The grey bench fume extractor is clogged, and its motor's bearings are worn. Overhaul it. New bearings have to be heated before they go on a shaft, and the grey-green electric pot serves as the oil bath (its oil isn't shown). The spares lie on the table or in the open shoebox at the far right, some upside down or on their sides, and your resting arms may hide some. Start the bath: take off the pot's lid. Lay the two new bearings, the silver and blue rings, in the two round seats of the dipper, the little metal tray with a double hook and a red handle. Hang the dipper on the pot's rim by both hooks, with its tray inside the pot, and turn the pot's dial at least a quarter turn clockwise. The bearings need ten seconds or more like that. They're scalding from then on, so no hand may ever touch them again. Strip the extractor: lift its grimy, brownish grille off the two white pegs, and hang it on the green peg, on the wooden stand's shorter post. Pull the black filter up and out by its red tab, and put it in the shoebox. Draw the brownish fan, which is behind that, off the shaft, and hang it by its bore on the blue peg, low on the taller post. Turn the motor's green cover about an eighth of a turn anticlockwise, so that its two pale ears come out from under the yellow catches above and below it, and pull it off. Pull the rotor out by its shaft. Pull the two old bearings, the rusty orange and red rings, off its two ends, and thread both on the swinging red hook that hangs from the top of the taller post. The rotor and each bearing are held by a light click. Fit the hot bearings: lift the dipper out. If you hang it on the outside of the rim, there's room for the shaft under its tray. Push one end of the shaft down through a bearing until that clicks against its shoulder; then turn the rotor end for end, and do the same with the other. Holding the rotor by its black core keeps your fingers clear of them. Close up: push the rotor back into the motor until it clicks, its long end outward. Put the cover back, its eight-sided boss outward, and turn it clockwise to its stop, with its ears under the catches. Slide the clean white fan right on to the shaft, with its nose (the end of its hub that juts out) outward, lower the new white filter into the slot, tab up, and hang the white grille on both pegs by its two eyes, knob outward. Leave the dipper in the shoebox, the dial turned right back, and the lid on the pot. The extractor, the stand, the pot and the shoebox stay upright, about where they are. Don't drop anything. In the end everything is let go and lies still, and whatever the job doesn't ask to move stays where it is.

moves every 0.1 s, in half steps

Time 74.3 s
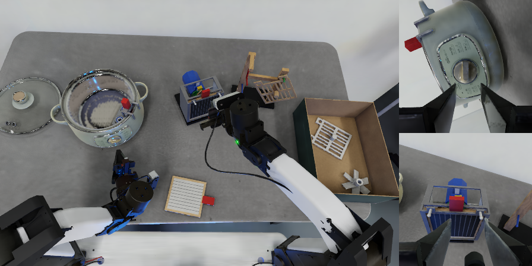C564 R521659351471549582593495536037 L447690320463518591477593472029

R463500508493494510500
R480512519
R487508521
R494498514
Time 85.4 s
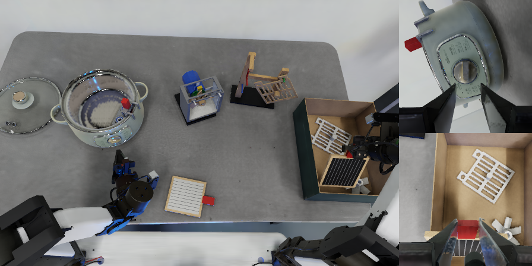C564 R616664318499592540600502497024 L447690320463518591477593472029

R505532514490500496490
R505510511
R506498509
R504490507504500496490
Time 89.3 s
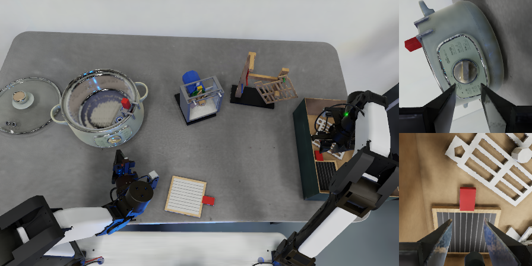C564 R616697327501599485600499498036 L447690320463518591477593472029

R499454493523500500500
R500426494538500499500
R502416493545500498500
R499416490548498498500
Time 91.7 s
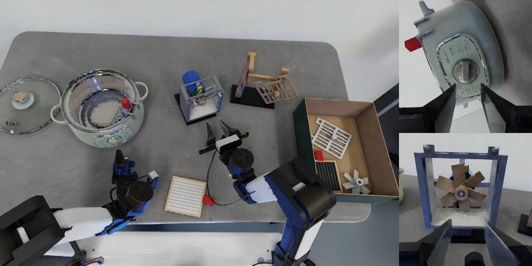C564 R520689350462507592593501538036 L447690320463518591477593472029

R466474531523500506500
R484476532513502504500
R490486530507500502500
R495490515
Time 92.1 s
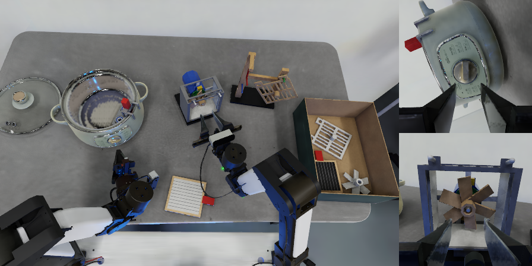C564 R516687356463499593593501537036 L447690320463518591477593472029

R500494506
R500494500
R500492500
R500492500
R500492500
R500494500
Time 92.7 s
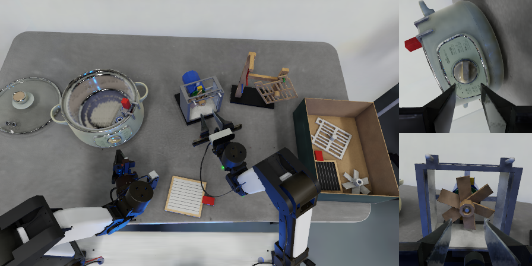C564 R516687356462500593593500538036 L447690320463518591477593472029

R500494500
R500494500
hold
hold
R497498508497500508500
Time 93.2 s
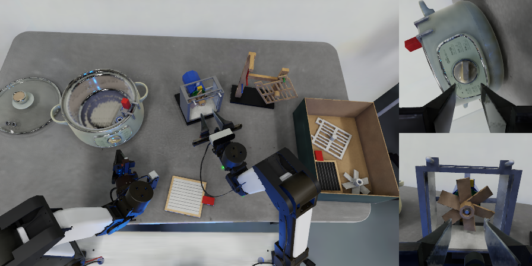C564 R516686357462498593593500538036 L447690320463518591477593472029

R494498517494500520500
R490502524493500515500
R490506527494500508500
R488506528
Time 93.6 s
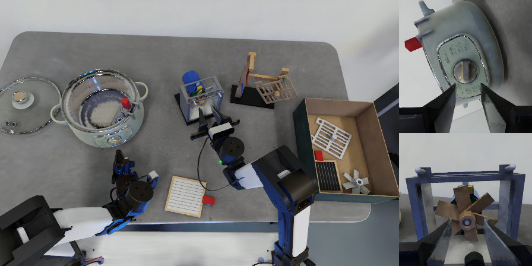C564 R514684361463496593592507537036 L447690320463518591477593472029

R487508529
R488508525
R491510520
R496510513
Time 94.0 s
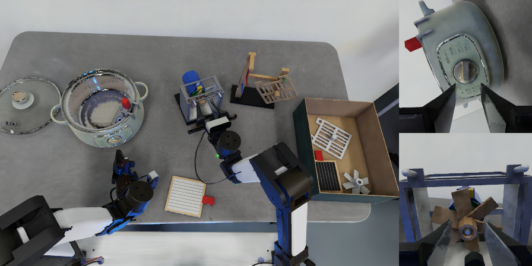C564 R513684366463497593592508537036 L447690320463518591477593472029

R497510506
R499508501
R499508501
R499508501497500500463
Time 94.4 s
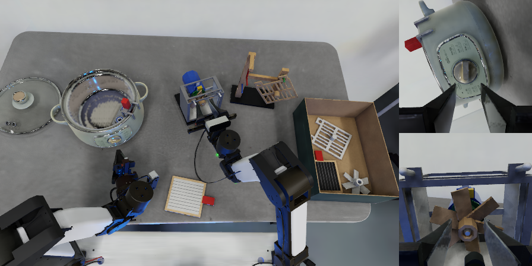C564 R512685366463497593592508537030 L447690320463518591477593472029

R500508500497500500463
R500506500497500500477
R500506500497500500479
R500506500499500499479
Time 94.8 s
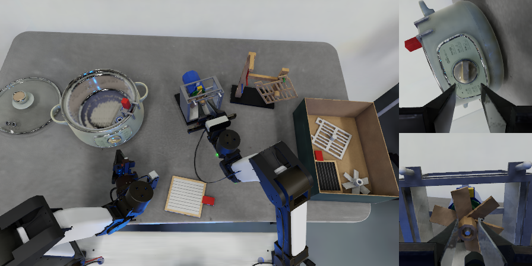C564 R512685366463497593592508537022 L447690320463518591477593472029

R500506500499500499479
R500504500
R500504500
R500504500
R500504500
R500504500
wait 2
R503502492
R506502483
R512502469
R513502462
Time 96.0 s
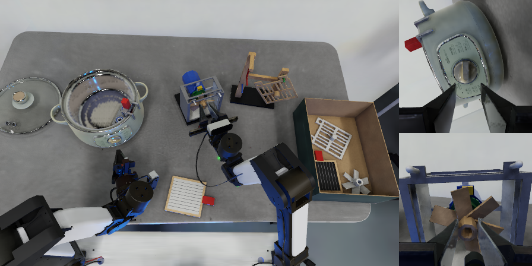C564 R514685363462497593592508538022 L447690320463518591477593472029

R519500451
R522498445
R535494436500504500490
R546486430500508500490
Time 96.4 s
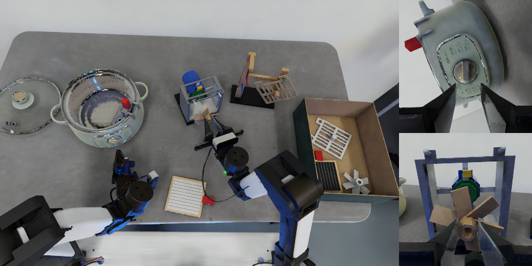C564 R519689351463504593593508537022 L447690320463518591477593472029

R581468455499532499490
R613456482496554496490
R623464532489566491490
R612474567483568488490
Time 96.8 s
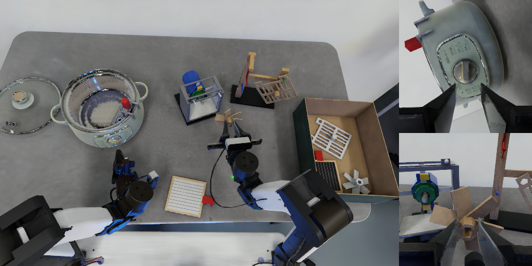C564 R537684351493511599600503507022 L447690320463518591477593472029

R574482579486552491490
R543484573493536496490
R517490558499516499490
R515490547504508501490
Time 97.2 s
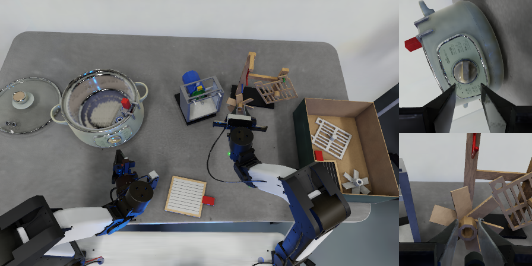C564 R545685363514519597599497486022 L447690320463518591477593472029

R508486537506504503490
R504484533507502504490
R500480520507500504490
R501482510507500504490
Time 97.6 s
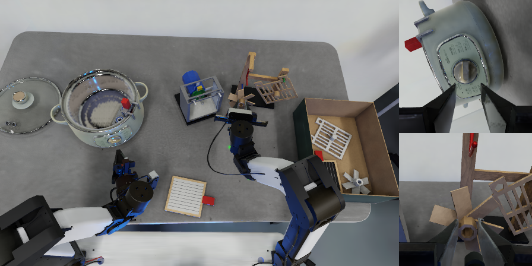C564 R546686368515520597599497485022 L447690320463518591477593472029

R500480506508500503490
R499478504508500503490
R497476506508500503490
R499474504510500504490
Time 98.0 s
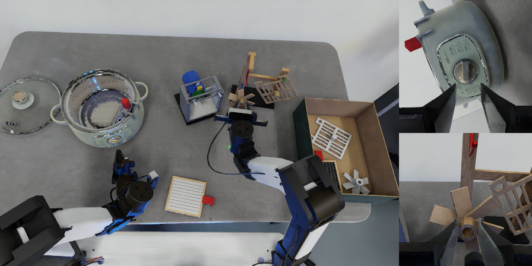C564 R546685368515519597599497485022 L447690320463518591477593472029

R499478504507500504490
R500486503
R500492500
hold
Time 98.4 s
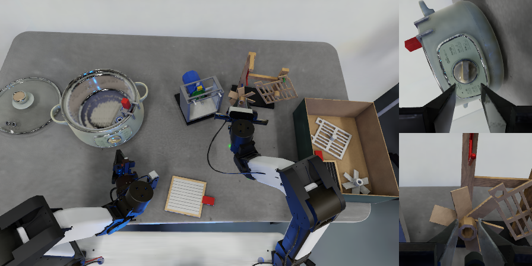C564 R546683369515517597599499485022 L447690320463518591477593472029

hold
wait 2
R501500507
R503502511
R503502517499498501490
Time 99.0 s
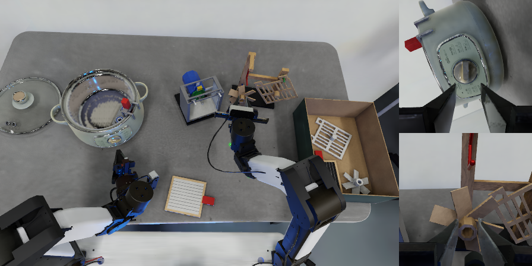C564 R546682370515516598599500485022 L447690320463518591477593472029

R503506517
R500506511
R500508511
R501510513
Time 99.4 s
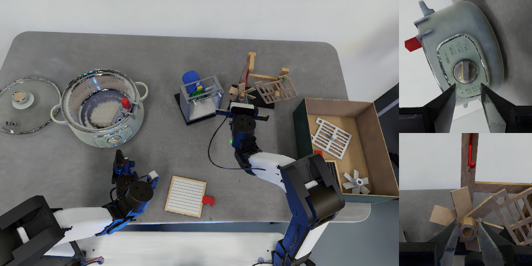C564 R546682372514516598599500486022 L447690320463518591477593472029

R501510516
R503510517
R503508517
R503506517
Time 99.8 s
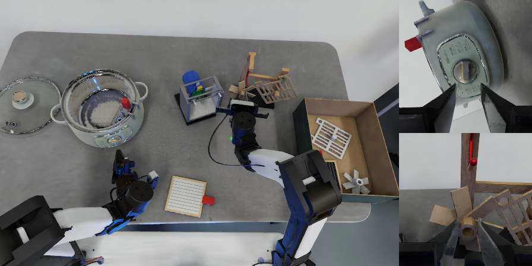C564 R547683375514517598599500486022 L447690320463518591477593472029

R503506517
R501508518
R503508517
R503508517
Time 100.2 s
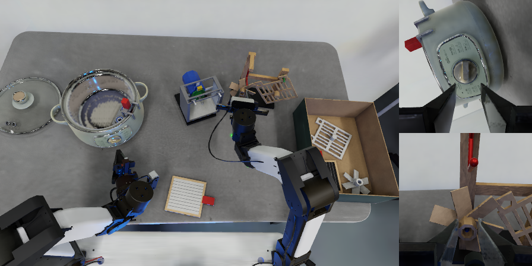C564 R547684378514517598599500486022 L447690320463518591477593472029

R501508516
R500508514
R500506508
R501506504
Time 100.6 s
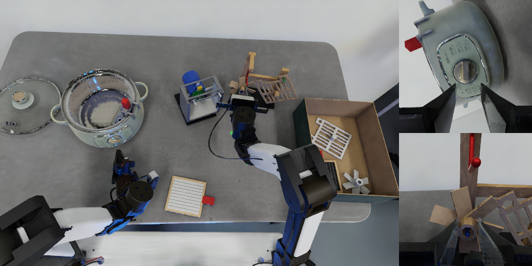C564 R547684380514517598599500486022 L447690320463518591477593472029

R500506503
R500506503
R500506503
R500506503
R500504500
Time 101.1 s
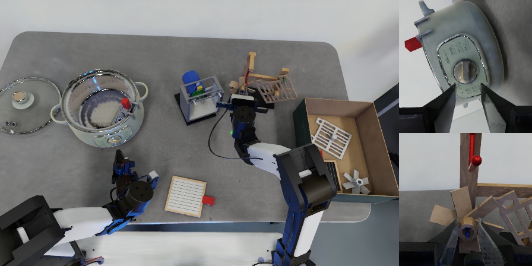C564 R547685380514517598599500486022 L447690320463518591477593472029

hold
hold
R500502500500498500514
R500502500500498500512
R500502500500500500510
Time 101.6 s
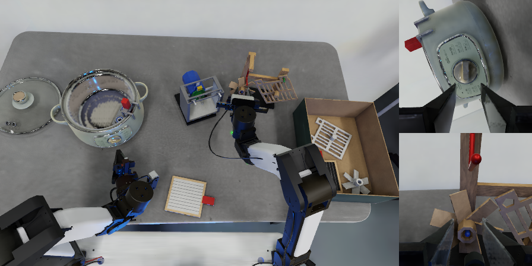C564 R547685380513517598599500486032 L447690320463518591477593472029

hold
hold
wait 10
R499496476
R495494452
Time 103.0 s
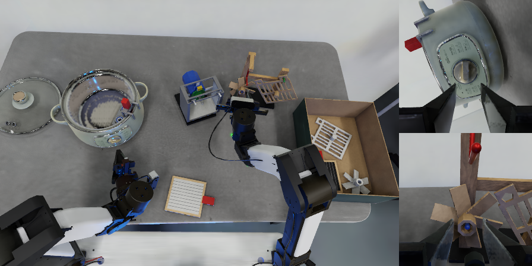C564 R547686377513519597599500487032 L447690320463518591477593472029

R486488425504494501518
R480486408507488502518
R454494403513472502510
R427498410517458503500
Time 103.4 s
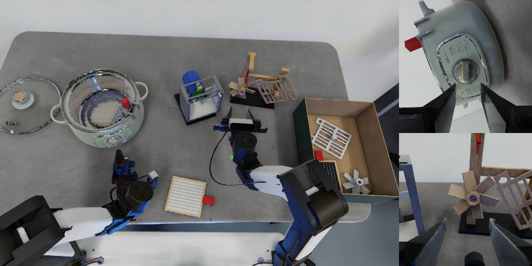C564 R541687359502515599600500498049 L447690320463518591477593472029

R397496428523444503500
R384488443527440502500
R396486476525450500500
R414484503520462500500
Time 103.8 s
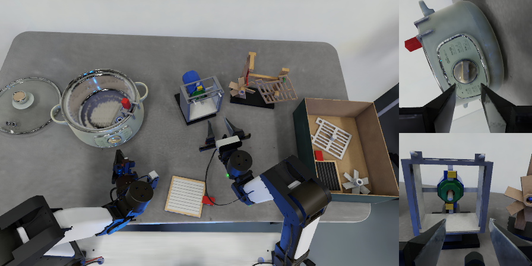C564 R522687351470502595595500530049 L447690320463518591477593472029

R444486523513480502500
R466492528506490500500
R481496527
R485500525
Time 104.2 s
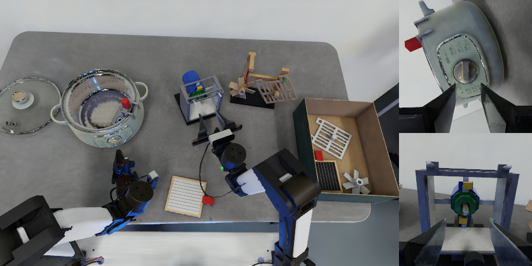C564 R516685356465498593594500535049 L447690320463518591477593472029

R493504515
R497506506
R499504501
hold
